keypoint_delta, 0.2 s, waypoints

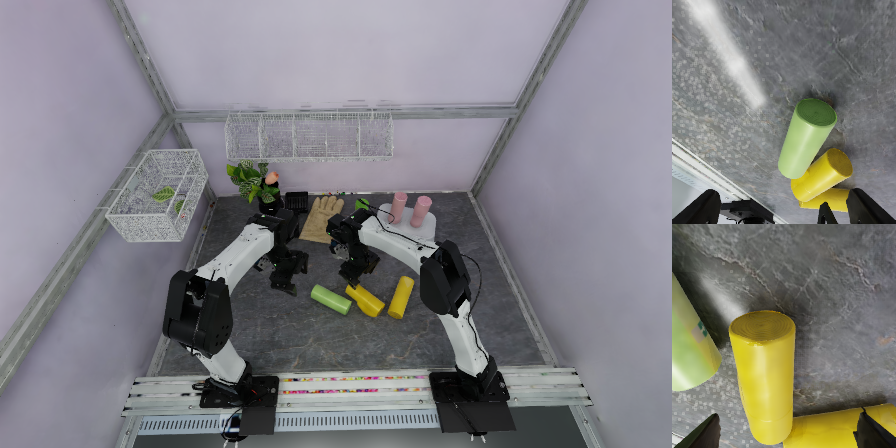R 76 780 412, 10 99 -10, 67 1 74, 72. L -111 741 377, 30 95 -12, 30 3 95, 74. Camera 870, 0 78 63, 100 0 0

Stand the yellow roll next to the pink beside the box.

R503502495511498495506497488 L498487495497498504503503512
